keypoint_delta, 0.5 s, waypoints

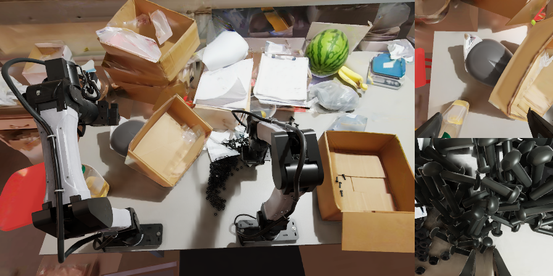R 167 848 435, 1 100 -1, 100 -1 0, 17. L -328 553 439, -4 88 48, 100 1 6, 92. Camera 865, -2 83 55, 100 2 0

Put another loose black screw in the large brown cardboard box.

R500502499517500498483500498 L500500500
